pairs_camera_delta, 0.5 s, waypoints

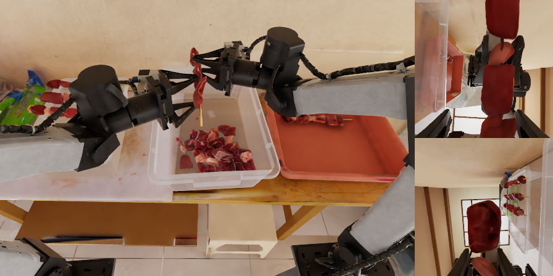R -22 -171 515, -96 -22 17, -1 63 78, 31. L -32 -99 481, 87 -36 33, 3 -64 -77, 71. Camera 570, 2 -61 -79

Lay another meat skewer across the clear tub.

R: position x=+0 y=+0 z=+0 rotation rx=-0.1 ry=+0.3 rz=+0.2 grip=-31 | L: position x=+18 y=-24 z=+4 rotation rx=+2.1 ry=-0.8 rz=-2.1 grip=+1
